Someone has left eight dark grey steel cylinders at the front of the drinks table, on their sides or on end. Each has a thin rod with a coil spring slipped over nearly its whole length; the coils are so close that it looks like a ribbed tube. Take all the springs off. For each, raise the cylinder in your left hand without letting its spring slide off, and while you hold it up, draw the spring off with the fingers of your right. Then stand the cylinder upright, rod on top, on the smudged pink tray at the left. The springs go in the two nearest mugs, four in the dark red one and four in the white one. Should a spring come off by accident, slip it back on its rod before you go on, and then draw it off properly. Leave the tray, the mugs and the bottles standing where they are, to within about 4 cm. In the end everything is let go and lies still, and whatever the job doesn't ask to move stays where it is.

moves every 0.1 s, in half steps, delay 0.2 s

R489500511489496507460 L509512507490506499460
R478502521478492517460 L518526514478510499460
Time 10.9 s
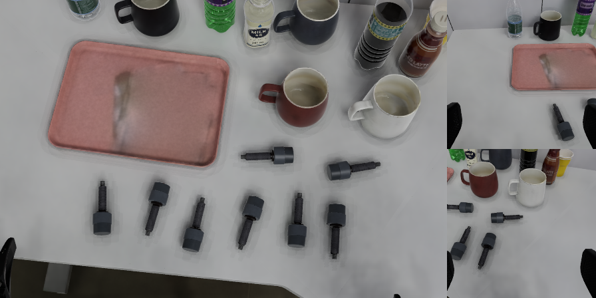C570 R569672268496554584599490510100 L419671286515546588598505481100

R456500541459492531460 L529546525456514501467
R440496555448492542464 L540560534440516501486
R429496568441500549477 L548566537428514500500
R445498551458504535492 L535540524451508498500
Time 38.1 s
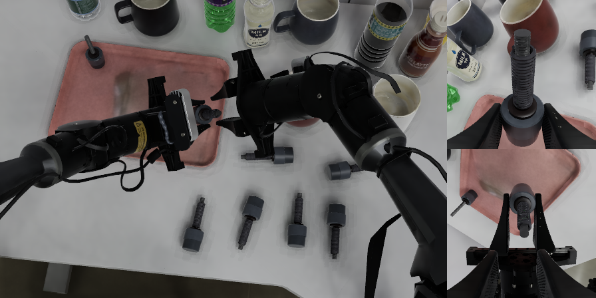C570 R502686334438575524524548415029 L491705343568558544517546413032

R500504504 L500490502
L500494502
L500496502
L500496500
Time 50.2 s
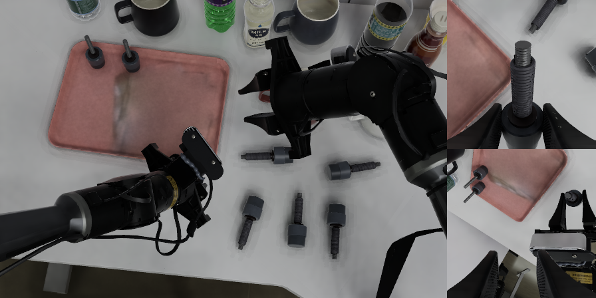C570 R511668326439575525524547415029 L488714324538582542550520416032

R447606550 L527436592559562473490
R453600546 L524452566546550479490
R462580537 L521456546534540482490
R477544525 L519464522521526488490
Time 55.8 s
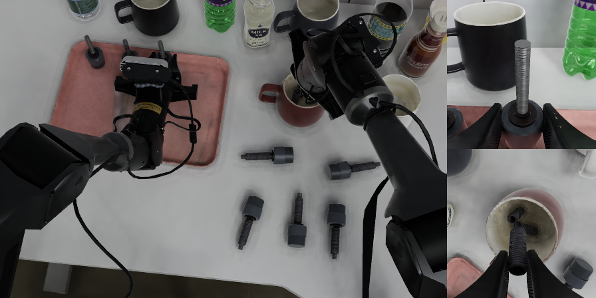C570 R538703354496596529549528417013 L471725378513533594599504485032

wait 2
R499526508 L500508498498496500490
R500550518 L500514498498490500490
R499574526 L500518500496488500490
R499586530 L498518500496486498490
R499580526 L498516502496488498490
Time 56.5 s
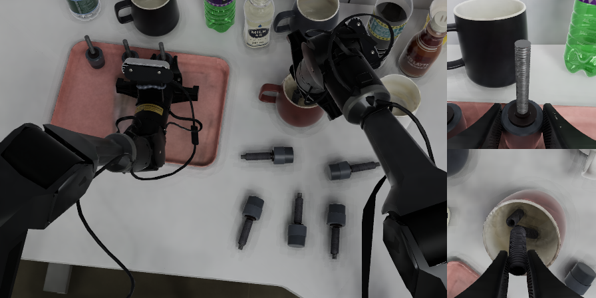C570 R538709356496596528549527417013 L472727378509534594599504489032

R499570522 L498514500496488498490
R500542514502500500514 L500510500498492500518
R499520508502498500508 L500504500498496500518
R498506504 L500506500498500500513
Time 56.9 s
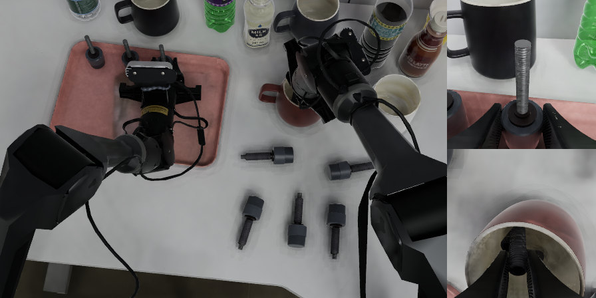C570 R538721359496596528549526417015 L471729378503535594600504495036

R498504500 L500512496
R498504500 L498514496
R498504500 L500514496
R498504500 L500512496
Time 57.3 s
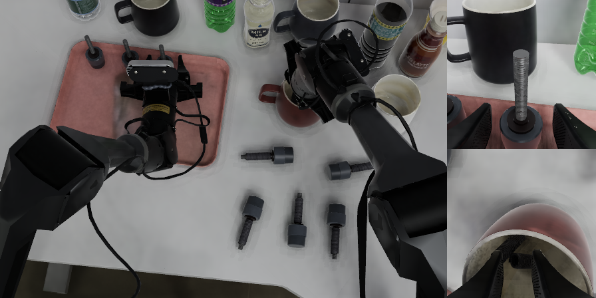C570 R538721359496596529549527417021 L472728379503534594600504496049

R500504500 L499496472
R500504498 L498482448
R499474490 L501472437491514509500
R498444482 L503462441488526517500
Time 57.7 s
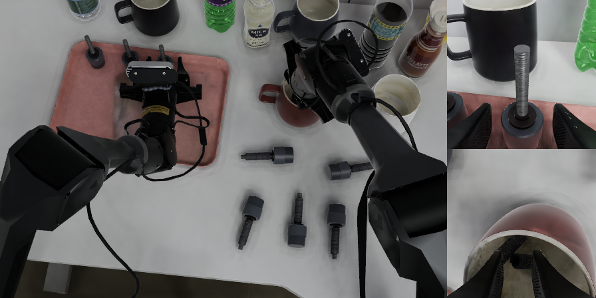C570 R538722359496596529549527417021 L471728376503536593600505495049

R489396461498506514500 L508466449484546532500
R480358444497512529500 L514476450481562542500
R451346423497510545508 L518484448481570548500
R431350407496508555508 L520488443484572550500
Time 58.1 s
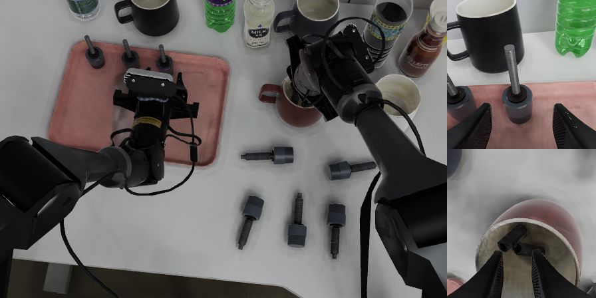C570 R537709356491595530545531416021 L473721367517544588595517473049

R414362399494500557505 L523490441488572552500
R401368395494494557500 L527492437492572553500
R401372395494490553500 L529492434496572555500
R399376395496486551500 L527492433498570555500
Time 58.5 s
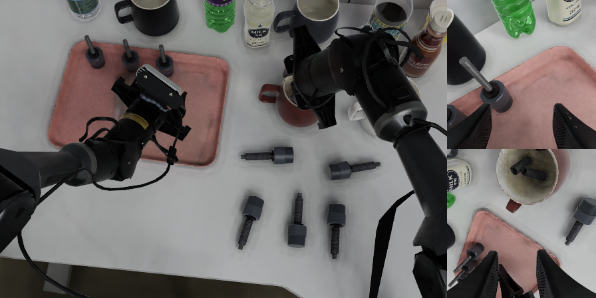C570 R527686342465589530531542414029 L477718360536557574569537437049

R418398413495486543500 L527492433502570556500
R438420431496488535500 L528492432506570556500
R463454456496490521500 L533488434510570553500
R478476470497492510500 L535486436512570553500
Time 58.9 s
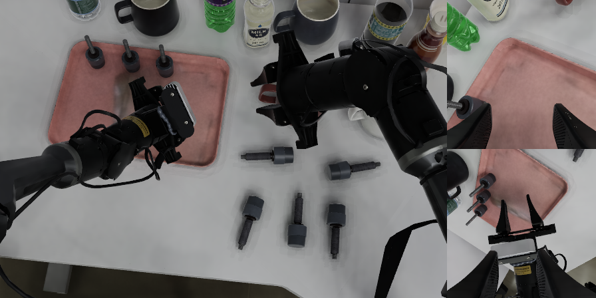C570 R514670330443577528523548415029 L482717349544569557525552418049

R488488479496494504500 L535486436514572551500
R490492483 L535486436516572549500
R490492485 L535486434516574549500
R490490485 L537488433513572547500
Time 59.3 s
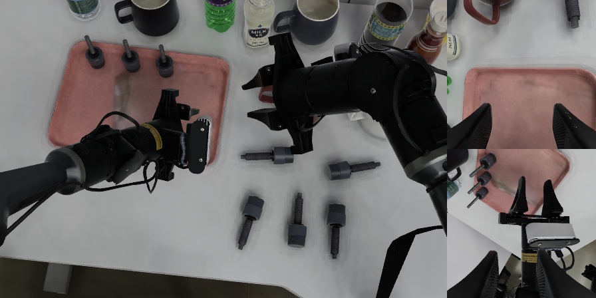C570 R512668328440576526523548415029 L489715339543578545475558423049

R492490487 L537488433515570547500
R495492491 L535490434517572546500
R498494496 L535492434522570548500
L535492434524570548500
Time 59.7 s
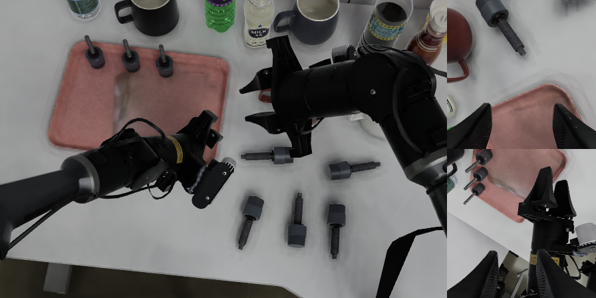C570 R511667327439575524524547415029 L496714328539585534432552448049

L533496436526568549500
L531502438526568551500
L531512438526566553500
L531514438528566553500
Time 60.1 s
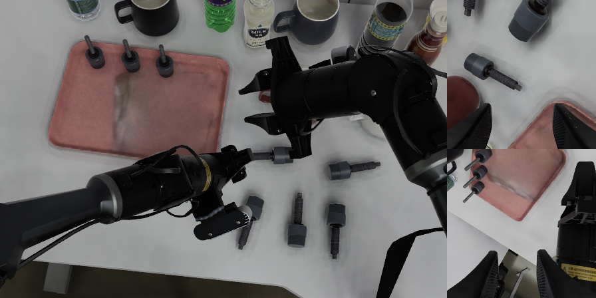C570 R511667326439575524524547415029 L504712317531589532408537488049

L532528442528562553500
L532538448528558553500
L519552472521538540500
L505562493511518527500
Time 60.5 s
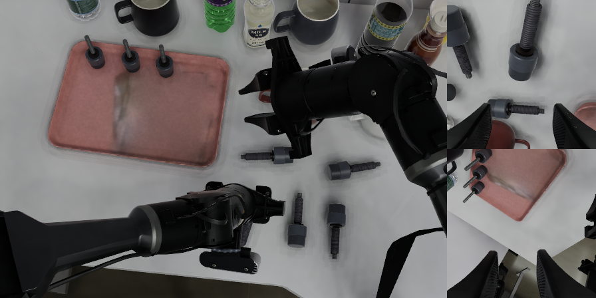C570 R511667326439575524524547415029 L512716306520591537404510528049

L495544507506506515500
L495522507503500508500
L496504504
L496500504
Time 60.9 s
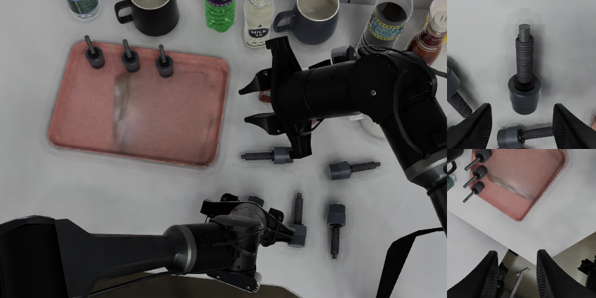C570 R511667326439575524524547415029 L512724305513591539407498537049

L496500502
L496502502
L496500502
L496502502
L496502500
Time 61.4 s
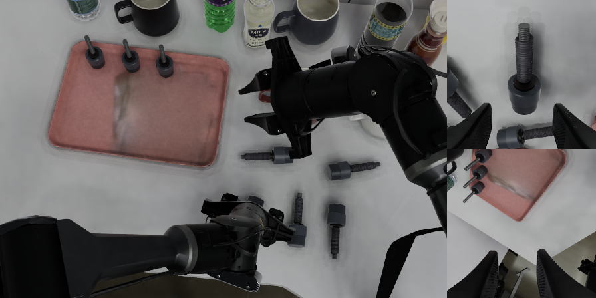C570 R511667326439575524524547415029 L513724305514591540407498537049

L496512502
L498524502
L498534504
L500540504
L500540502
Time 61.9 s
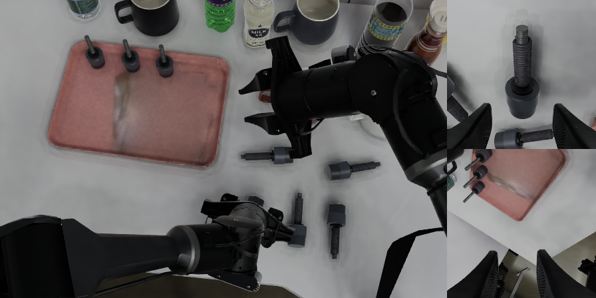C570 R511667326439575524524547415029 L512727305512591540407496536049

L498538500
L498526498498500498468
L496514498498500498468
L498508498498500500482
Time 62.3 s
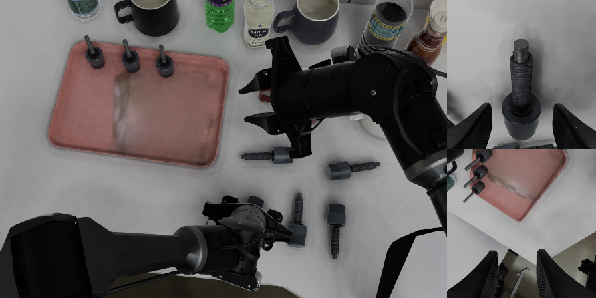C570 R511667327439575524524547415029 L512732306512591541407496535035

L496506498498500500486
L496506498498500500486
L496506498498500500486
L496506498
L496506498
L498484498499496494490
L498464498499492488490
L495448507494474468490
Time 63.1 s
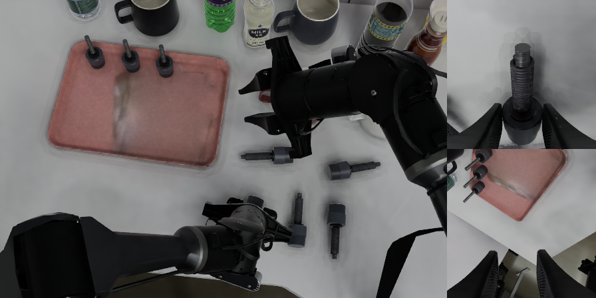C570 R511667327439575524524547415029 L512732306512591541406497535032

L498432514494460448490
L499426526489448435490
L500428534488444431490
L495434543482442434490
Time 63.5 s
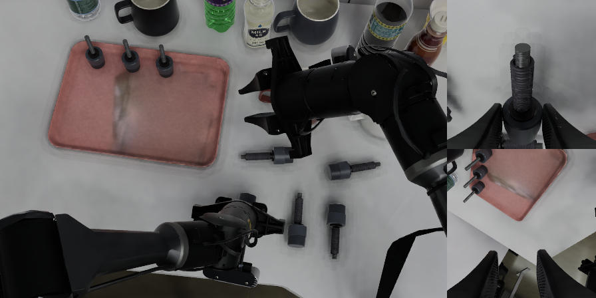C570 R511667327439575524524547415029 L509726308522589540403517516032

L490438550480440434490
L486440554477442436490
L484442556475442436490
L483442558473442437490
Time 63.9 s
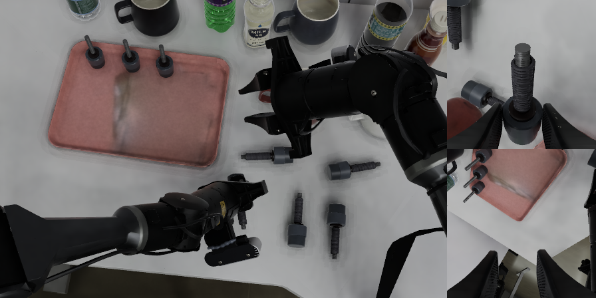C570 R511667326439575524524547415029 L505720316536584541414547479032

L483444560471442437490
L481444563469444437490
L481442563466446435490
L479440563466446435490
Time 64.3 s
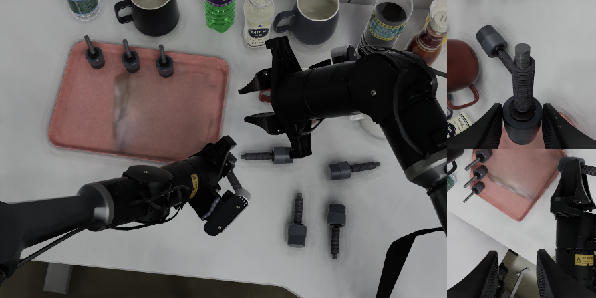C570 R511667326439575524524547415029 L500715327546578542446563444032

L481440563466446433490
R489522509 L483438560464450436490
R478546519 L484436556466454435490
R462582535 L493440543474466447490
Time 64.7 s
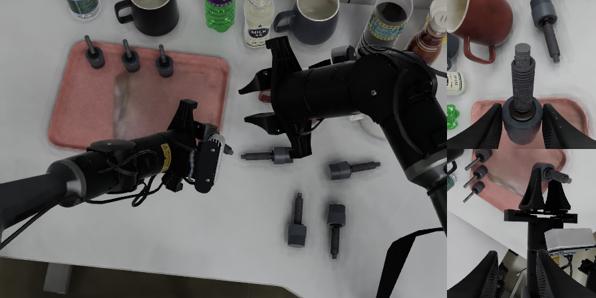C570 R511667326439575524524547415029 L493711337556570544490559420032

R451614548 L500444532481476458490
R457610543 L508452519491488471490
R468592534 L511456511500496482490
R482554520 L515458508505500487490
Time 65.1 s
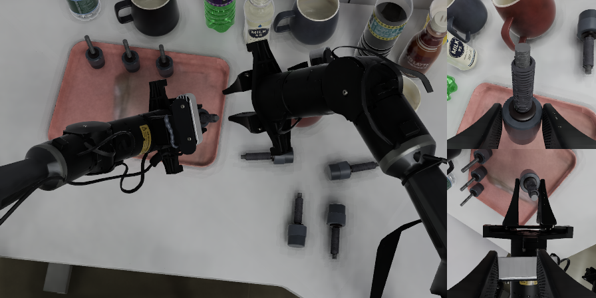C570 R504680332438575524525548416029 L489708343561565545516546412032

R493530511 L515460508507500489490
R498518504 L515460508507500489490
R500516502 L515460508507502491490
R500516502 L513466507505502491490
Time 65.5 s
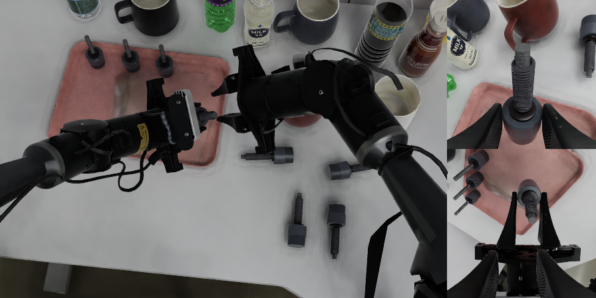C570 R502685334438575525525548416029 L489707343562564545517545412032

R500516500 L511476505503500494490
R500514500 L504490502
R500512500
R500506500
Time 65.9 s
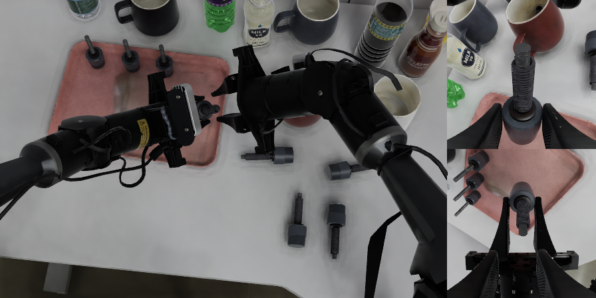C570 R502686334438575525524548416029 L491703344565561546519546413032

hold
hold
hold
R491520507
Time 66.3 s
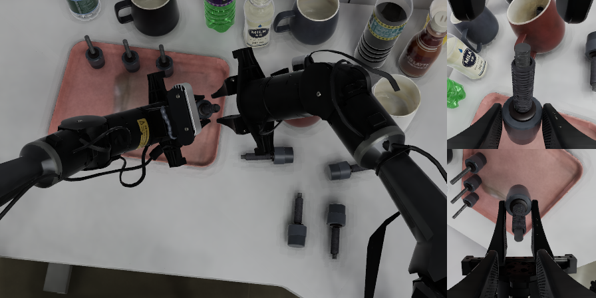C570 R502687334439575524524547415029 L491703344565561546519546413032

R481542514
R474556519
R472558521
R481536514
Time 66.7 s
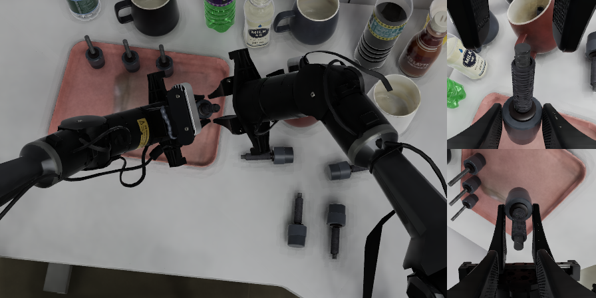C570 R500692336439575524524547415029 L491703344565560546519546413032

R493514507
R498500504502500500471
R500496502502500500471
R500496500502500500486
